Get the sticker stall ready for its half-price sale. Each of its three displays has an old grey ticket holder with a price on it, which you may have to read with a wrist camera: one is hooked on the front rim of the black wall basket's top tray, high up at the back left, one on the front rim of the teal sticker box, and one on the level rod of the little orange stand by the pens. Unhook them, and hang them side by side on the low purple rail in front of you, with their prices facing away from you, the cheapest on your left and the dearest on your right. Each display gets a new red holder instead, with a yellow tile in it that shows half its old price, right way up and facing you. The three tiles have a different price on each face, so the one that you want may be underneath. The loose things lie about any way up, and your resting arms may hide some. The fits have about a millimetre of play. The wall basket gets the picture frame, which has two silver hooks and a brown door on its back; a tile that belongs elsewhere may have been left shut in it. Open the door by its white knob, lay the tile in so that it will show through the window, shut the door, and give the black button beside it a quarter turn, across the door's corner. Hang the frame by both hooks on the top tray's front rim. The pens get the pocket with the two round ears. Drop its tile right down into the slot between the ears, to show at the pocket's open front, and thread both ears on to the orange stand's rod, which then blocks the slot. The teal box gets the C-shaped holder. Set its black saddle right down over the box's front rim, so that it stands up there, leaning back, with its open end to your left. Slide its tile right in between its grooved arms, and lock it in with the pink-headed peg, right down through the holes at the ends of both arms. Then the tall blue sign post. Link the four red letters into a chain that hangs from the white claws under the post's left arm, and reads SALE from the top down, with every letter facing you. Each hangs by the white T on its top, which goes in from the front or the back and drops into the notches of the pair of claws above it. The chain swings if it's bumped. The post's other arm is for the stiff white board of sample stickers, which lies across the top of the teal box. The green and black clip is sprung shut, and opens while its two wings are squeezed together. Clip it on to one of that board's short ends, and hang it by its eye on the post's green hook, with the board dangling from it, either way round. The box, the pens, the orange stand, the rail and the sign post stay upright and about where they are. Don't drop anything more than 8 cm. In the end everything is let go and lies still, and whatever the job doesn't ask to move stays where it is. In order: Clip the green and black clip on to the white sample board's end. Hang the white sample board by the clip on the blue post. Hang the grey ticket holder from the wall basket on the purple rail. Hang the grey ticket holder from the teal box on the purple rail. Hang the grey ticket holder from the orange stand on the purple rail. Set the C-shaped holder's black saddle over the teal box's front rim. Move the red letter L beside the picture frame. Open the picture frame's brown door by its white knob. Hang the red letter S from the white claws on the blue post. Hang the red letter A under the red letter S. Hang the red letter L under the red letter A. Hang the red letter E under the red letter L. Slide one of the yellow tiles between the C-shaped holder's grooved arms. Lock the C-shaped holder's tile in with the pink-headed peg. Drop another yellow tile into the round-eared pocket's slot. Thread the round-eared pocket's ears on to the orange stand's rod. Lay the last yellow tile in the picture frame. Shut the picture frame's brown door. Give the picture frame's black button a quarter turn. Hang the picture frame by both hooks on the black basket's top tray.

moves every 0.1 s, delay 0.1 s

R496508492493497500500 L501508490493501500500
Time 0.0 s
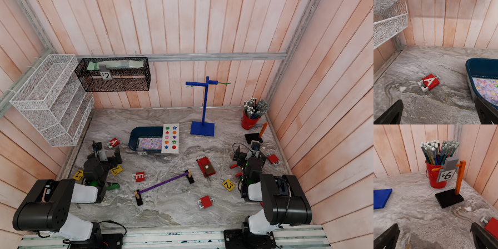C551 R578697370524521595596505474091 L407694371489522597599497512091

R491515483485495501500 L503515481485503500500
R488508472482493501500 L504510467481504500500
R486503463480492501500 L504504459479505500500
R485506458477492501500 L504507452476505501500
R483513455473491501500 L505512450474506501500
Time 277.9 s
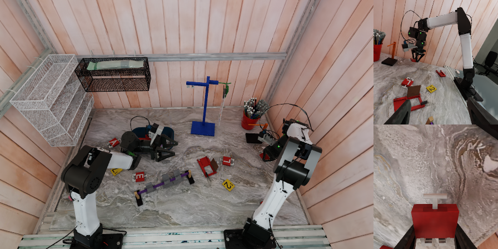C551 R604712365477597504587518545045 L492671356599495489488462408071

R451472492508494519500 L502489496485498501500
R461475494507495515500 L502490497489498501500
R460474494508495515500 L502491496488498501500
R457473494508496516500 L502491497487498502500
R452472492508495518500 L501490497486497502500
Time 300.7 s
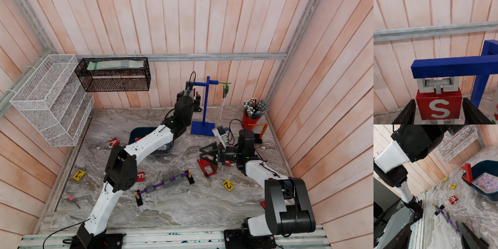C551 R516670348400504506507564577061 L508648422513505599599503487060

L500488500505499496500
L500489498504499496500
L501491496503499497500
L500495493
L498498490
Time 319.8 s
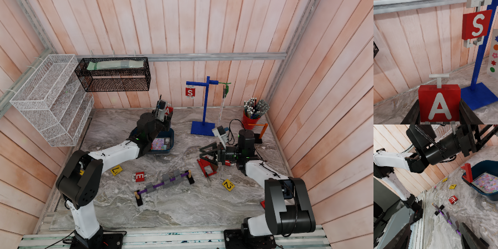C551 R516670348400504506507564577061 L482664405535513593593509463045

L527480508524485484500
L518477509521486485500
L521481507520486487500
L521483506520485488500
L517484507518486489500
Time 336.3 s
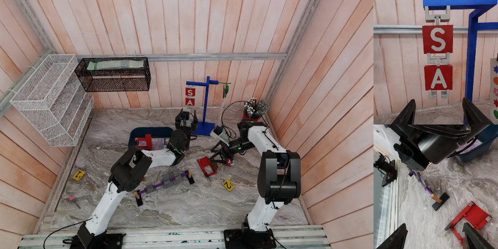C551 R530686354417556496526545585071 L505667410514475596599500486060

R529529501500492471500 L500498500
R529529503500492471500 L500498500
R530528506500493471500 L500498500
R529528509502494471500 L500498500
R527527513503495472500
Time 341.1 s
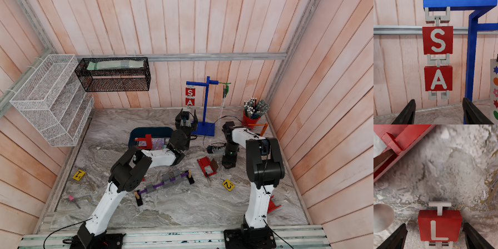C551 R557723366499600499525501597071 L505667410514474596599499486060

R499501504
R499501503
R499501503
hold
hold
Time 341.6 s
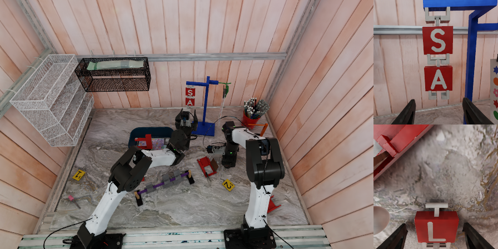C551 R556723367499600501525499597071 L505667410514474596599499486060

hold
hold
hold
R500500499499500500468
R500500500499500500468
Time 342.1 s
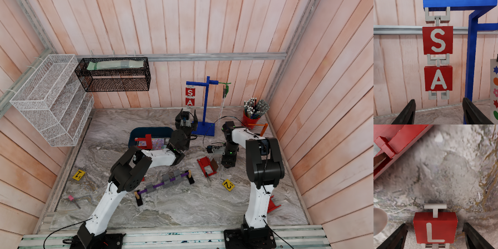C551 R556723368499600501525499597057 L505667410514474596599499486060

R500500500500500500483
R500499500500500500495
R500499500500500500495
R500499500500500500495
R500499500500500500505
hold
R501482500
R501464500
R501466501
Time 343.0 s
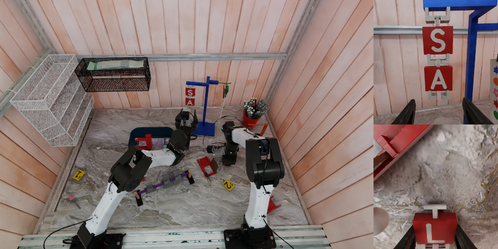C551 R556722367499600500525501597045 L505667410514474596599499486060

R501472501
R501481498
R501486498
R501487501
R501487503503501501500
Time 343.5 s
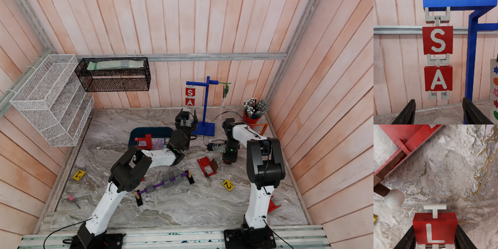C551 R557718367499600498525502597045 L505667410514474596599499486060

R501488503503501501500
R501491503
R500495503
R500499502
hold
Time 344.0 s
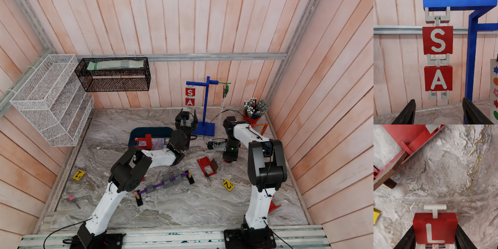C551 R556714367499600500525500597045 L505667410514474596599499486060

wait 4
R492498512506503504500 L493513499492499502500
R486494524512506507500 L487526497484499505500
R483489527516508509500 L475527489479498506500
R483484526517510510500 L466515480479498504500
R482480521516510510500 L460501475482498501500
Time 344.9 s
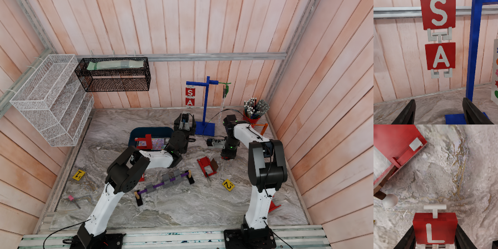C551 R553712373493599511531491595045 L501676407515493599599505485060

R485486514512508508500 L467494481488498498500
R485488513510508508500 L467499482487498499500
R484489512510508508500 L465509479484498501500
R483486514512509509500 L460516473480498503500
R485488511511508508500 L469509479485499501500
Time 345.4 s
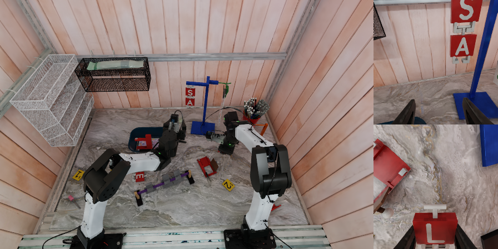C551 R549707377486596523541484590045 L490674399513507599599504487060

R485485514512508508500 L469506479485499500500
R486485515512509508500 L468511476484500501500
R484483517514510509500 L461517471480499503500
R486486514512508508500 L468512476484499502500
R486483516513509508500 L468511475484499501500
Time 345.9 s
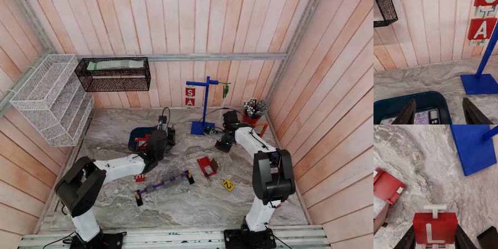C551 R545702380481591536551478583045 L477674391511524597599503488060

R486482518514509509500 L467516472482500502500
R485480518515510510500 L460520467479499503500
R488483516513508508500 L468516473483499502500
R488481517513509508500 L468515472482499502500
R488479518514510509500 L467519469481500503500
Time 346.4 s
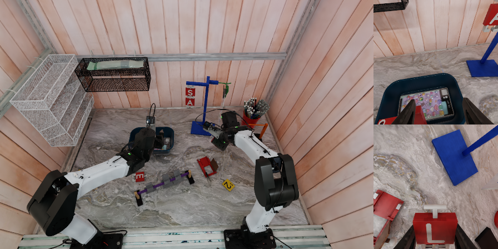C551 R540696384477584550562473574045 L465673382510540591599502489060

R487478518516511509500 L461521465478500503500
R490480516514510507500 L468518470482499502500
R490479517515510507500 L469517468481500502500
R490477519516511508500 L469520465479501503500
R490476519517513509500 L463518461477502504500
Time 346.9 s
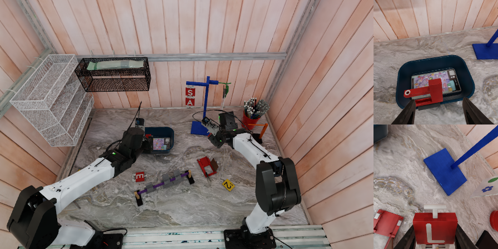C551 R536691386476577560570471565045 L455675374509556583599502488060

R492479517514510507500 L473513469483501502500
R492477518516511508500 L473508470484501502500
R492476518517512509500 L471504471485501502500
R490476517518513510500 L466499472485501501500
R488474518520513511500 L463495471485501501500
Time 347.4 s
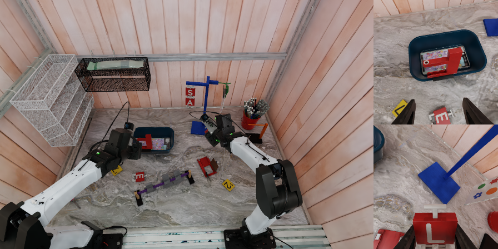C551 R532687389477566571579471553045 L440678363507572569599501489060

R489472520521514512500 L464496469484502501500
R491473519520514512500 L467500469484502502500
R491472520521515512500 L467503467482503502500
R491473519521515513500 L466504465482503502500
R491477518520514512500 L467503466482503502500
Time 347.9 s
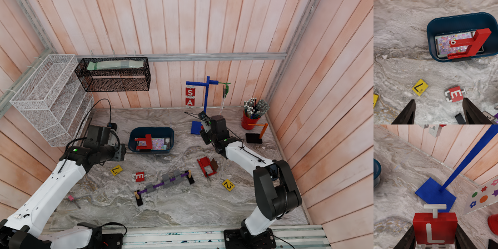C551 R527683393479553582587472540045 L427675356504582558600501492060

R491480518520515513500 L467503465482503502500
R491484518519515513500 L467503465482504502500
R492488516518515512500 L469504467482504502500
R492488516519516513500 L482506474486505501500
R491485516521518515500 L495507481489505500500
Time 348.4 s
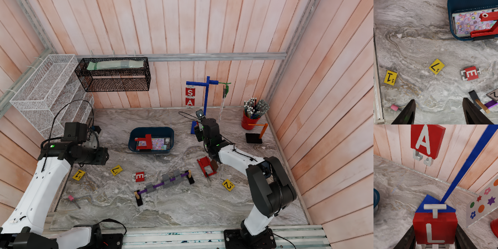C551 R521679397486535593595478523045 L410674347500591542600503493060

R490485516523519516500 L503507486492504499500
R489484515523520517500 L503505491495503498500
R490483515523520518500 L503504493496502498500
R491480515524520518500 L502503495497501499500
R488480516523519517500 L501503496497500499500
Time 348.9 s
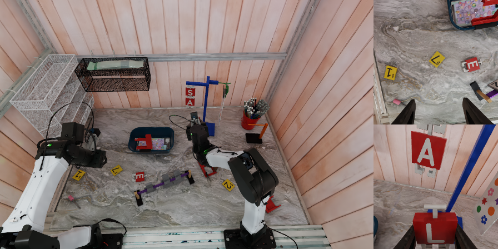C551 R513681401497519598599486506045 L411675344503592538599502489060

R486485515521517516500 L500502497
R486491517517514513500
R490495516513511511500
R495496513510509508500
R502495512508507507500
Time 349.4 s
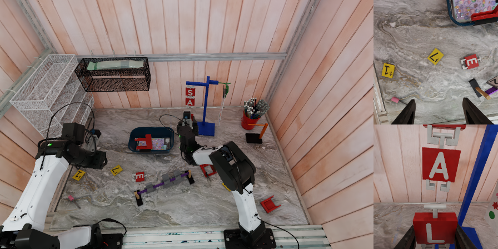C551 R505681408509504600600496492045 L411676343503593536599501489060

R504494512507505506500
R505496512506504505500
R506498509505504505500
R506500509504504504500
R506501510504503504500
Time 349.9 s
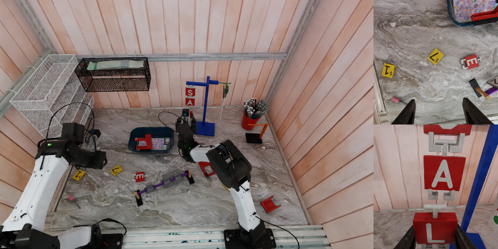C551 R504680412511501599599499489045 L411676343503593536599501489060

R506501511504503504500
R506503511503502503500
R505504509502502503500
R503504506502502503500
R502504504502502503500
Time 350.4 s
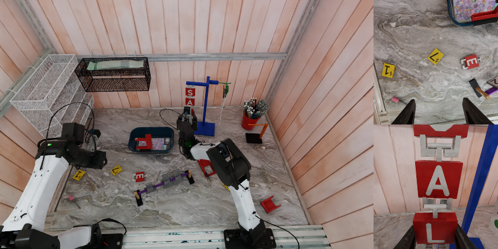C551 R506678415512500599599500488045 L411676343503593536599501489060

R501505503502502502500
R502506502502502502500
R502506502502502502500
R502504501502501502500
R502499501503501502500
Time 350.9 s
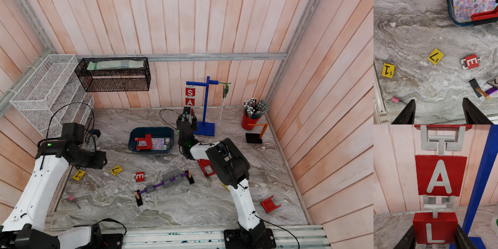C551 R505681416512501599599500488045 L411676343503593536599501489060

R502494500503501502500
R502495500502501502500
R502498500
R502500500
hold
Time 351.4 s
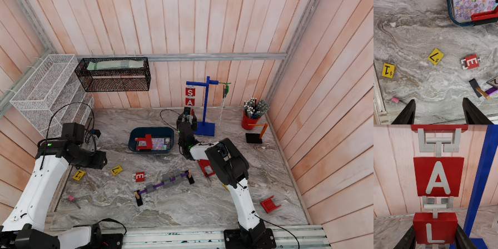C551 R506680416513498599599503487045 L411676343503593536599501489060

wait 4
R501501500500501499500
R503501501499502500500
R503501502
R502502502
R501502503
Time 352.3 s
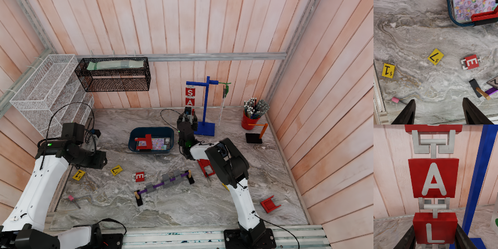C551 R506679416515498599599503485045 L411676343503593536599501489060

R500504503
R499504504
R499505504
R499506504
R499506504
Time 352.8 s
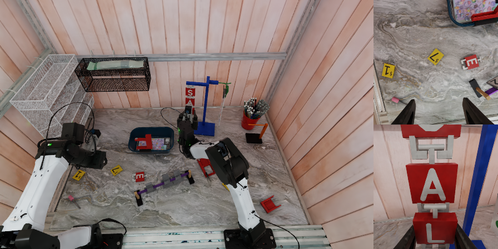C551 R507678417515497599599504485045 L411676343503593536599501489060

R499506505
R499506505
R499506505
R499506505
R499506504
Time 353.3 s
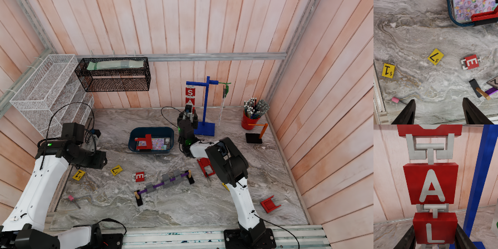C551 R507678418516497599599504484045 L411676343503593536599501489060

R498506503
R497506501
R497506501
R497506501
R497506501
R497505501
R497503501
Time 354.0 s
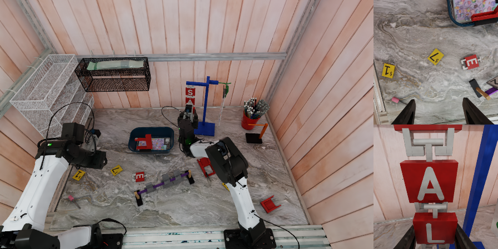C551 R508679419517498599599503484045 L411676343503593536599501489060

R498501500
hold
hold
hold
hold
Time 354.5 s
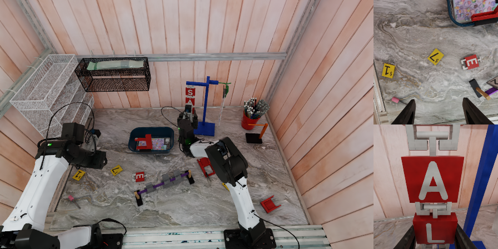C551 R507680419516499599599502484045 L411676343503593536599501489060

hold
hold
hold
R499499499
R498499499
R498499499
R498499500
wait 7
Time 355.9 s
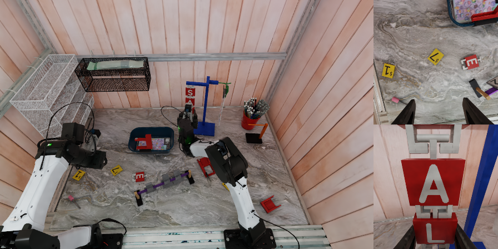C551 R507680419516499599599503484045 L411676343503593536599501489060

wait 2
R501499501
R503499502
R503501503
R504502504
R504504503
R503505502
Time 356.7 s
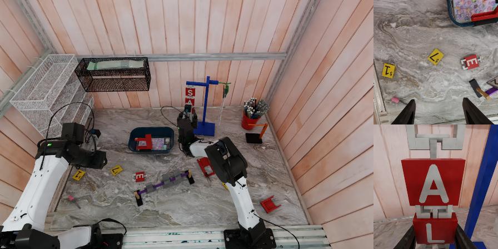C551 R507680420516499599599502484045 L411676343503593536599501489060

R502503501
R502502501
R502500501
R503499501
R503499501
R503499501
R502499501
hold
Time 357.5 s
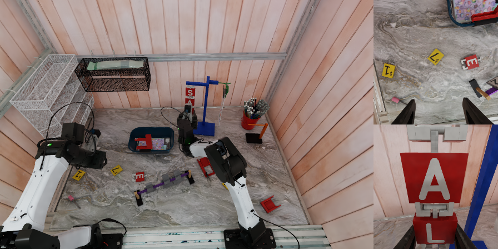C551 R507681420516500599599502484045 L411676343503593536599501489060

hold
hold
R501502500
R501502500
R501502500
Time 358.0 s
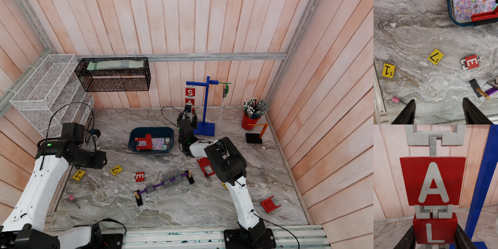C551 R507681420516499599599503484045 L411676343503593536599501489060

R501502500
R501502500
R500502499
R500502499
hold
R500502499
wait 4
R499500500500501500515
R500500500500501500515
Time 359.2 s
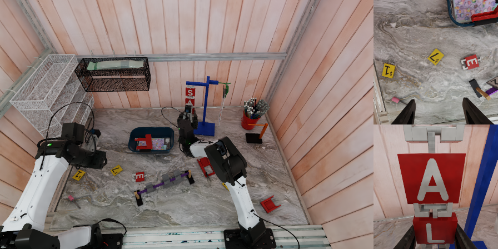C551 R507681420516499599599503484047 L411676343503593536599501489060

R500499500500500500510
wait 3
R498500498
R497500497
R498500493
R499500491
R498499485
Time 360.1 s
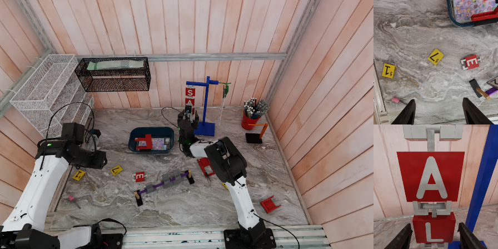C551 R507682420516500599599502484059 L411676343503593536599501489060

R496494481
R496488484503501501500
R497481485504501502500
R500474487505502503500
R501475486505502503500
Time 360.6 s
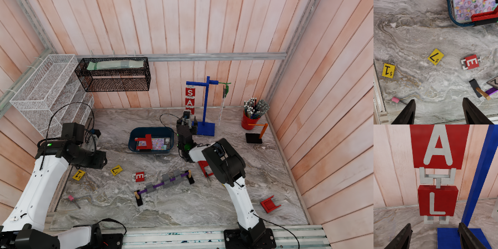C551 R506688415515503599599499485059 L411676343503593536599501489060

R500473487505501503500
R499473487505501503500
R499474487505501503500
R500475488505501503500
R500476491505501503500
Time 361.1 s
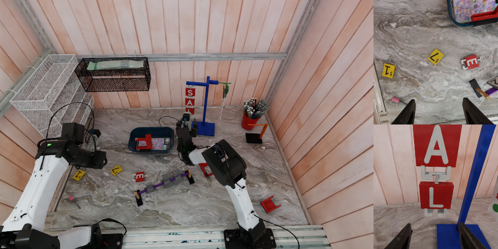C551 R505688411515502599599499485059 L411676343503593536599501489060

R501476494504501503500
R501476495504501502500
R501476496504501502500
R501477496504501502500
R500480496503501502500
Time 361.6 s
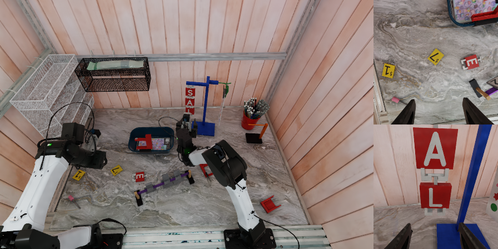C551 R505685410516501599599501484059 L411676343503593536599501489060

R500487497
R500497499
R501504500
R500505501
R500505501
